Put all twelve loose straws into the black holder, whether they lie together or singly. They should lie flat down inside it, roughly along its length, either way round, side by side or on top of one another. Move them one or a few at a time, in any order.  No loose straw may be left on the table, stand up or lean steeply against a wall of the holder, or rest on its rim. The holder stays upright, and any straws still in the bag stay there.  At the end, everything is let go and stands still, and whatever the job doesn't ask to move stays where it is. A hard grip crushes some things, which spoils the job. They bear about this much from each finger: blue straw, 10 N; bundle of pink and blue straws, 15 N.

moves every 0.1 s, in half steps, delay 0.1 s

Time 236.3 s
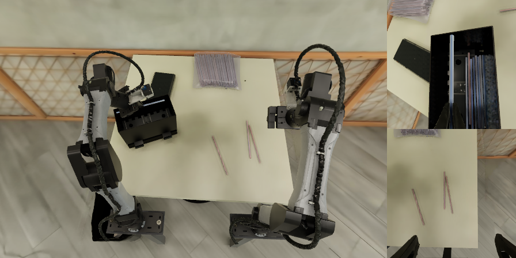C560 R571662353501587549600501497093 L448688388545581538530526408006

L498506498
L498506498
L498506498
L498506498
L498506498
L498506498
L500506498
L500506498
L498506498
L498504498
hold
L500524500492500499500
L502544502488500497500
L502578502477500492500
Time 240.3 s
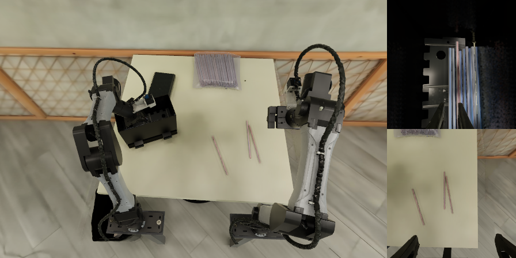C560 R571662353501587549600501497093 L449707387551583522531506405018

L506338498536458521519
L546378474519430512510
L583416459506408503500
L612466448498398494500
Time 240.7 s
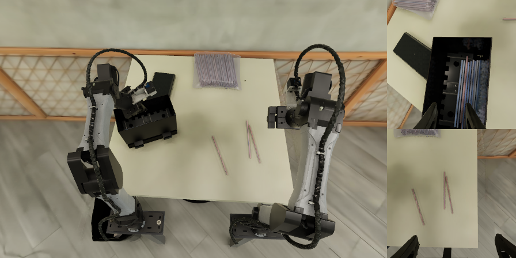C560 R571662353501587549600501497093 L454684384539582542546522414036

L615494454497390486500
L608518467500388482500
L602530475506388479500
L603540481512390477500
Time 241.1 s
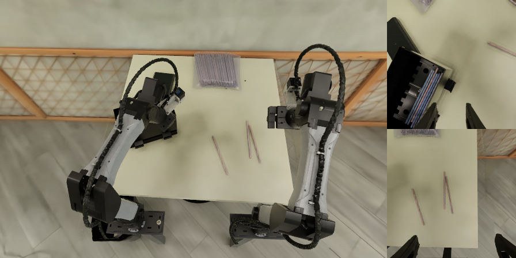C560 R571662353501587549600501497093 L480687370524586545574514434036

L603542485516394475500
L604560491516396475500
L602576493514396475500
L596588494516396479500
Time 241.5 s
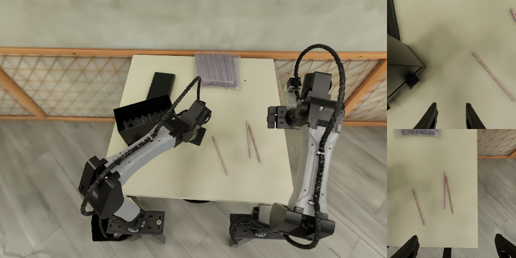C560 R571662353501587549600501497093 L501699361510587548594508466036

L594588496518398478500
L595582508522404480500
L594578514522410480500
L570576520523432486500
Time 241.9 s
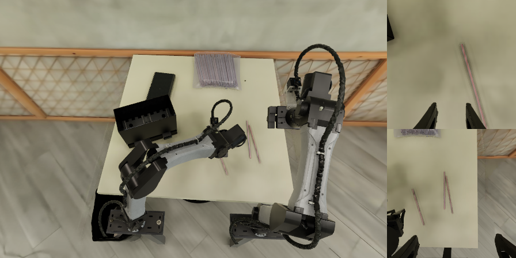C560 R571662353501587549600501497093 L518720356492588546600506506036

L546576520521454490500
L514554519520474496500
L508532521520486498500
L502514522522492498500
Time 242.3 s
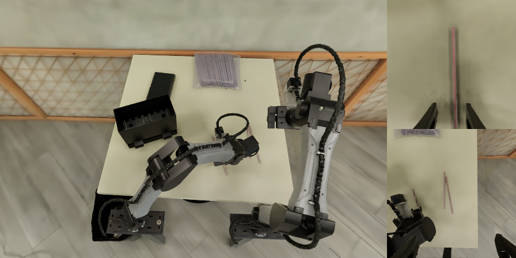C560 R571662353501587549600501497093 L526735356485589544597503526036

L496510518520496502500
L489512515519496506500
L489512515517496507500
L489508515517496507500
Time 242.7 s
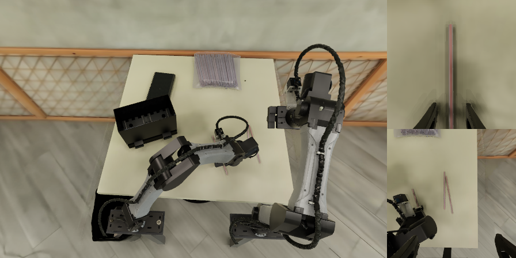C560 R571662353501587549600501497093 L527737357486588546596501527036

L487506513515496507500
L487506511515496507500
L487506511513496507500
L487506509513496509500
L487506509513496509500
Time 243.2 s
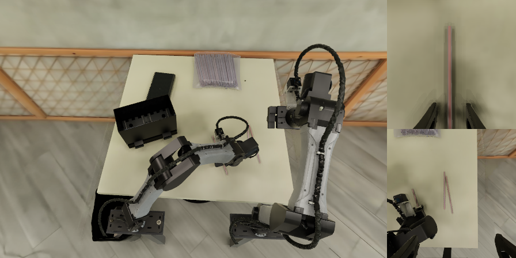C560 R571662353501587549600501497093 L527738357486587547596500527036

L487506509511496507500
L488506505508498505500
L490506503504498504500
L494506501
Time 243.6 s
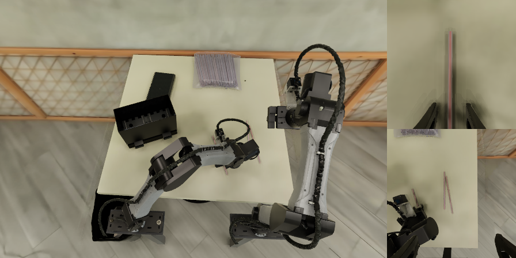C560 R571662353501587549600501497093 L527737358485584552596501528036

L494506499
L494506499
L494506499
L494506499496500502472
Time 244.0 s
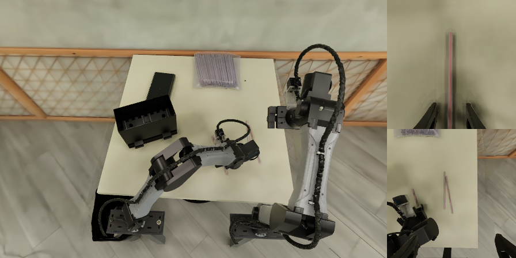C560 R571662353501587549600501497093 L527737358484584552596500528036

L494506499498500502472
L496506498496500502485
L500506496
L502506496
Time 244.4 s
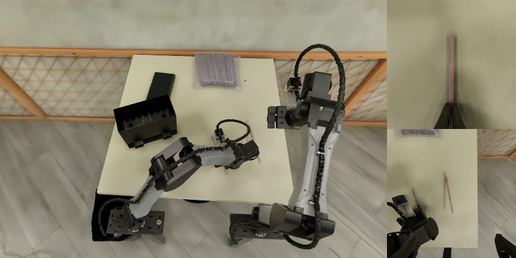C560 R571662353501587549600501497093 L526737359483583553596501528006

L502506496
L506482499499494492500
L510460503501488486500
L486418501503496488500
L462374499503508494500
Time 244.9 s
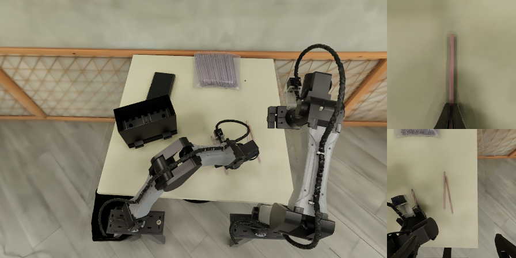C560 R571662353501587549600501497093 L525737358482583552595500531006

L440332505506544498500
L435300514510576501500
L429306520509606507500
L434324524505624516500
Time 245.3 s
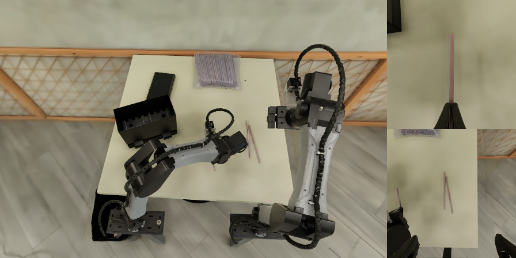C560 R571662353501587549600501497093 L512719358489584554599503515006

L433352520504638524500
L431370512504648528500
L417384513510640525500
L405388516514632519500
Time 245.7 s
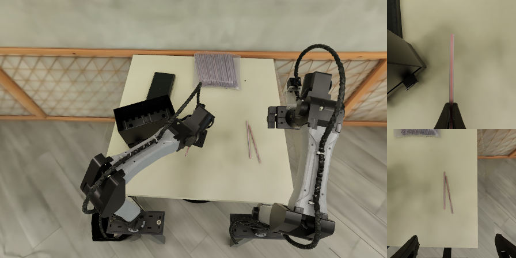C560 R571662353501587549600501497093 L497700364510585551592511463006

L394392531521622510500
L397390541528616504500
L402410552534608499500
L403432560534602497500
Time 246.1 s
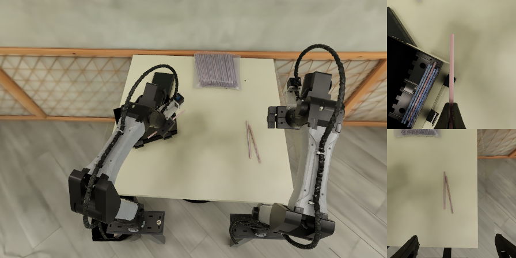C560 R571662353501587549600501497093 L472691372525587543567517427006

L411468564528588498500
L417484565524576496500
L448478551524556494500
L469464543524536494500
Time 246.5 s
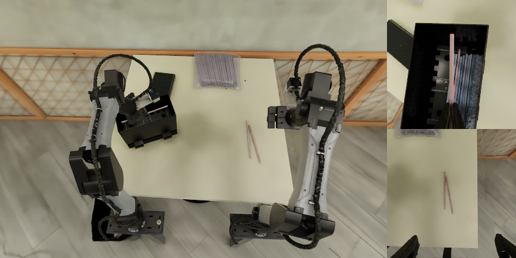C560 R571662353501587549600501497093 L450694384537586534542517411006

L498450522524524494500
L513440515524518494500
L521442510522514494500
L521444510520512494500
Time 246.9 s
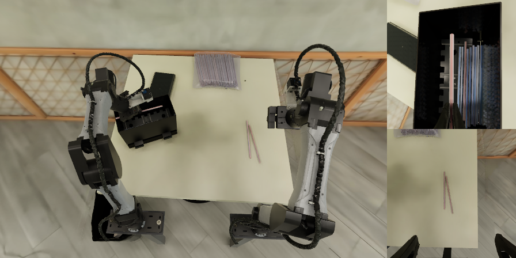C560 R571662353501587549600501497093 L446696386540586532534518408006

L521444510520510494500
L521444512519510492500
L517452511518508495500
L512464503514506495500
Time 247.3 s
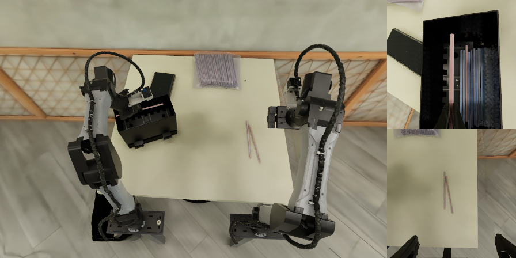C560 R571662353501587549600501497093 L447693387543584534532521408006

L508474499510502497500
L504482498506500499500
L500490500
hold
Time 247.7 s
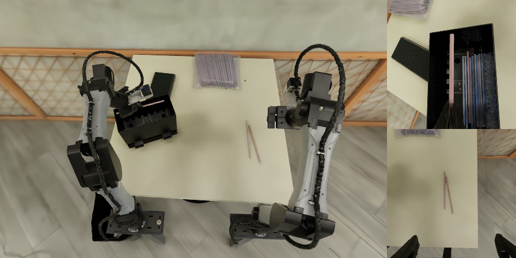C560 R571662353501587549600501497093 L448689387545581537531525408006

L498504502
L498504502
L498504502
L498504502
L498504502
L498504502
L498504502
L498504502
L498504502
L498504502
L498504500
L498504500
L498504500
L500524502494500499500
L500544504488502497500
L502580502477502492500
L504606500469502489500
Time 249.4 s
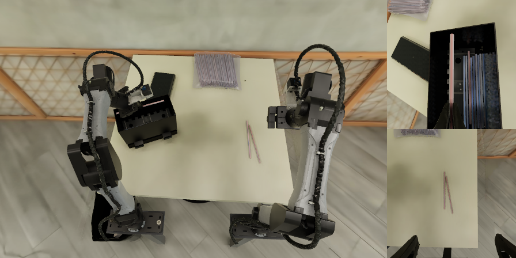C560 R571662353501587549600501497093 L448691388545582536531523408006

L505608494469502489500
L507598489471502488500
L509574487477502490500
L507558485483502489500
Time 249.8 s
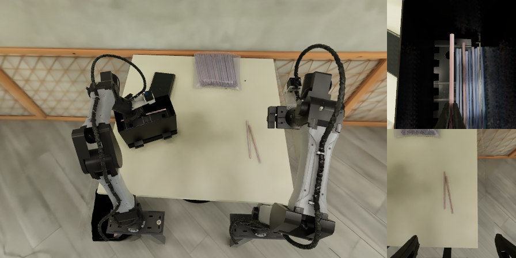C560 R571662353501587549600501497093 L448706389548585523532508406006

L509548483485502489500
L508546481485502489500
L511534485487502491512
L511524483489502491512
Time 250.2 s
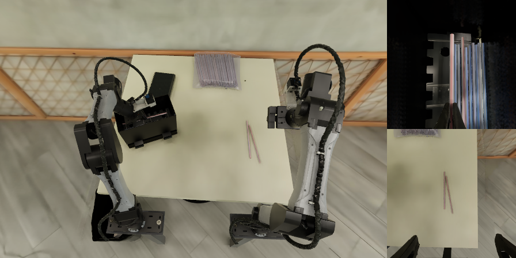C560 R571662353501587549600501497093 L448712389549585519532503405008

L509516485493502491508
L509514483493502491500
L509514483493502491500
L511514483493502493500
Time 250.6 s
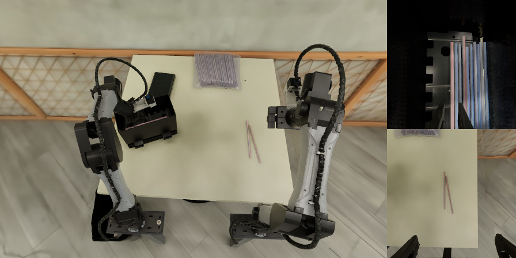C560 R571662353501587549600501497093 L448713389549585519532502405018

L511514483491502493500
L509514483491502493500
L507514483492502495500
L507514483492500495500
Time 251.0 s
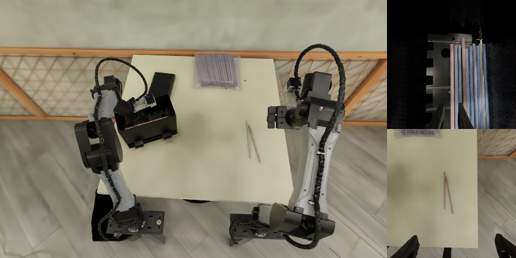C560 R571662353501587549600501497093 L448713389550585519531503405018

L507514483492500495500
L507514483492500497500
L505516484490500497500
L503516484490500497500
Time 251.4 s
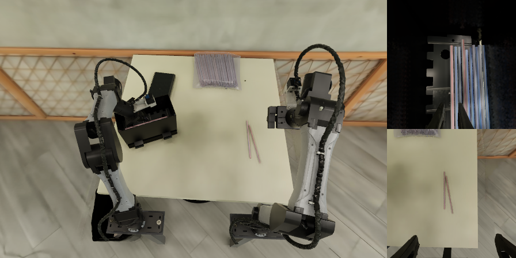C560 R571662353501587549600501497093 L448713389551584519531503405018

L502516482490500497500
R519500492500508500500 L503500484494500501500
R537500485500516500500 L503486484496498502500
R576500468500534500500 L501462486504498504500
R601500455500544500500 L499440486511498507500
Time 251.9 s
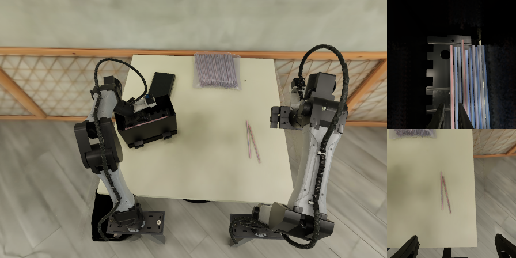C560 R575662352503587549600501491093 L448713389551584519531503405018

R610500449500550500500 L495394490523494512500
R606500449500548500500 L490352501538492517500
R575502462498534500500 L505330508542478519540
R554502471498524500500 L519324512542464519540
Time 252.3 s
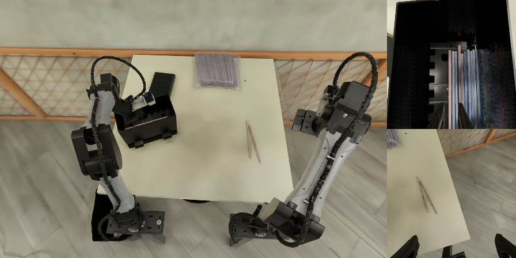C560 R593661345517587547593501463093 L449702387549583526532511406027

R525502488498512500500 L567362510529446510523
R514502495 L601396508518430500500
R506502499 L627438503512426495500
R506502499 L631464503507422489500
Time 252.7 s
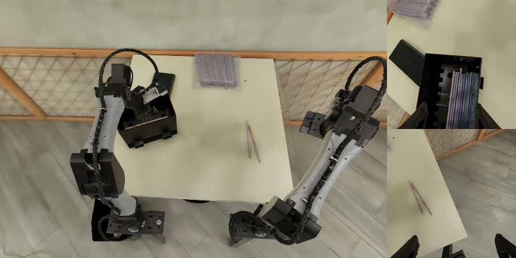C560 R598662342520587545590501457093 L465685385540582541546521414059

R506502499 L623482512509420487500
R506500499 L622484518513420485500
R504500500 L622490520517422483500
L627500525516424481500
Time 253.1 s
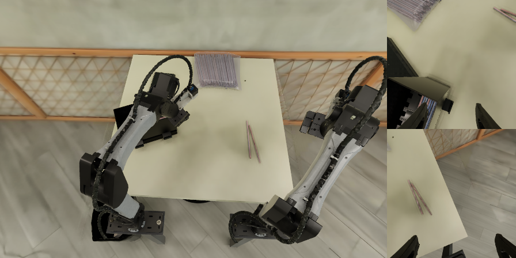C560 R598662343520587544590501457093 L491688379531584545566515426059

L627518525514424481500
R500496498 L627524527514426481500
L627516529520426478500
L631506533526426474500
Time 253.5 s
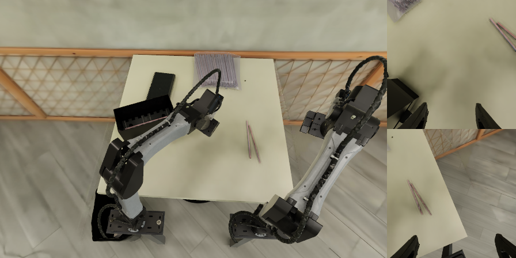C560 R598662343520587544590501457093 L515701374520586547582512444059

L627512533528426474500
L625522530526426476500
L617536526526426480500
L608544521527426484500
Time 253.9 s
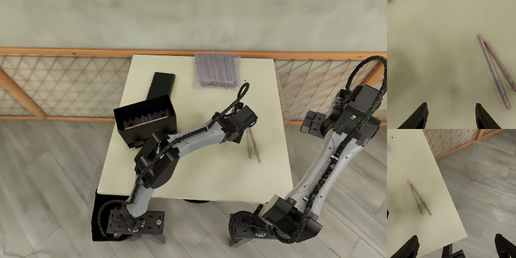C560 R598662342520587544590501456093 L538713373511584553594508468059

L598548520527430486500
L594548520527436488500
L566542525527454488500
L540540527525468490500
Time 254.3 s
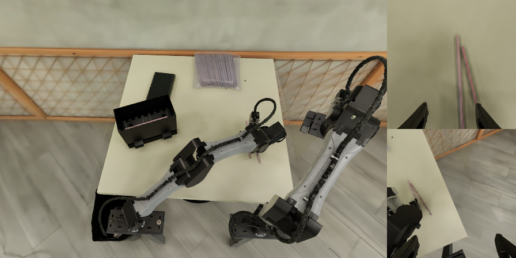C560 R598662342520587544590501456093 L559729373501581559600504494059

L504522524520480496500
L505502530522486494500
L501494530520490494500
L498500528518492498500
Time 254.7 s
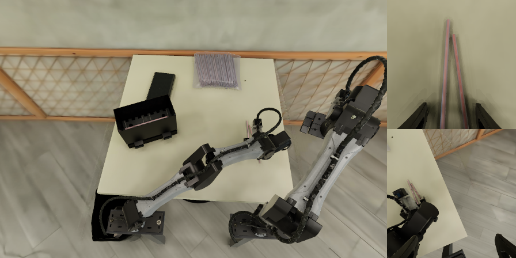C560 R598662342520587544590501456093 L563737371498580560600502500059

L492504525516492501500
L488510519512492505500
L485510517510494505500
L485510515508494505500
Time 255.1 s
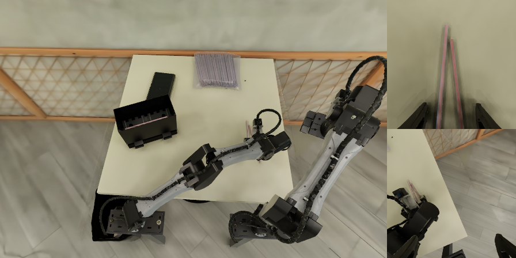C560 R598662342520587544590501456093 L564737373499578563600500501059

L487510515508494505500
L487510513506494505500
L487510513506494505500
L487510513506494505500
L487510511506494505500
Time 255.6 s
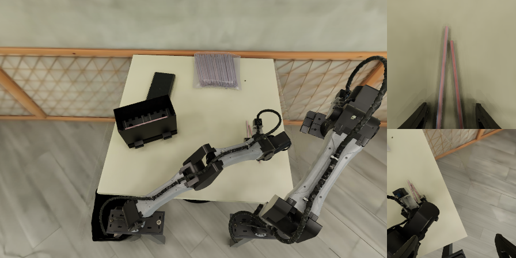C560 R598662342520587544590501456093 L564737373499577564600500502059

L487510511504496506500
L489510509504496504500
L489510509504496506500
L489510507502498504500
